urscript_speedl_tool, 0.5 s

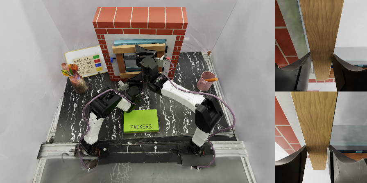R -16 588 620, -5 -1 100, 0 100 1, 39. L -13 831 632, -3 -1 100, 0 -100 -1, 39. Camera 964, -3 85 52, 100 4 0

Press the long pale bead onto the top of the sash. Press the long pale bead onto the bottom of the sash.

speedl(in_tool([0.019, 0.001, 0.012, 0.01, 0.02, 0.00]), a=5) # right
rq_move(255) # right
speedl(in_tool([0.000, 0.000, 0.000, 0.00, 0.00, 0.00]), a=5) # left
rq_move(255) # left
